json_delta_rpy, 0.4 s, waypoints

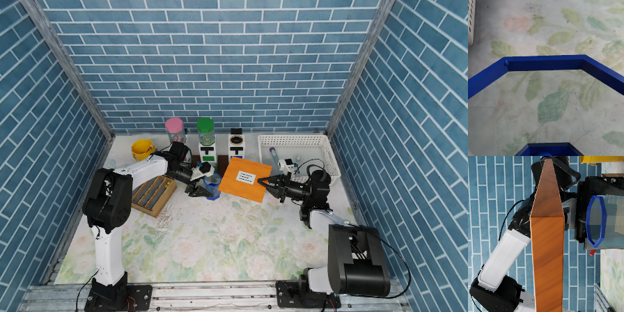R 304 -160 217, 32 95 0, 0 0 -100, 6. L 355 19 100, -18 -85 -49, -98 18 4, 65. Camera -120 -62 867, 64 -1 -77, -1 -100 0

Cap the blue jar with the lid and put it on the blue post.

{"right": {"position": {"x": 11.9, "y": 11.4, "z": 0.2}, "rotation": {"roll": 0.0, "pitch": -0.1, "yaw": 5.5}, "grip": 0.00}, "left": {"position": {"x": 0.2, "y": 8.5, "z": 39.7}, "rotation": {"roll": -4.7, "pitch": -1.8, "yaw": -1.5}, "grip": 0.45}}
